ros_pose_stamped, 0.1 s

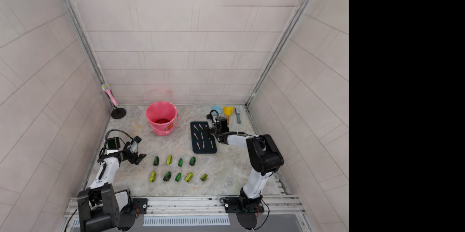R 460 -174 65, 71 30 -63, -41 91 -2, 31. L 273 267 93, 54 -50 -67, 69 73 1, 87. Camera -127 66 892, 65 -1 -76, -1 -100 0
right_pose: {position: {x: 0.4596, y: -0.1737, z: 0.0645}, orientation: {x: -0.194, y: 0.883, z: 0.080, w: 0.420}}
right_gripper: {position: 0.0312}
left_pose: {position: {x: 0.2731, y: 0.2671, z: 0.0926}, orientation: {x: 0.342, y: 0.848, z: -0.144, w: 0.379}}
left_gripper: {position: 0.0867}

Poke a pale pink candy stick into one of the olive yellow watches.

right_pose: {position: {x: 0.4747, y: -0.1409, z: 0.0590}, orientation: {x: -0.248, y: 0.877, z: 0.117, w: 0.395}}
right_gripper: {position: 0.0272}
left_pose: {position: {x: 0.2234, y: 0.2414, z: 0.1030}, orientation: {x: 0.497, y: 0.774, z: -0.216, w: 0.329}}
left_gripper: {position: 0.0861}
